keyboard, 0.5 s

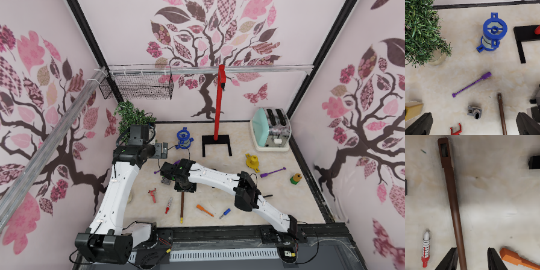R -85 811 330, -1 99 12, 100 2 -7, 31. L -221 615 438, 5 77 64, 100 0 -7, 87. Camera 894, -1 76 65, 100 1 0

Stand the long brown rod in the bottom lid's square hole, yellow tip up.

R> a21 f7 s20 q3 j1 x1 L> r1
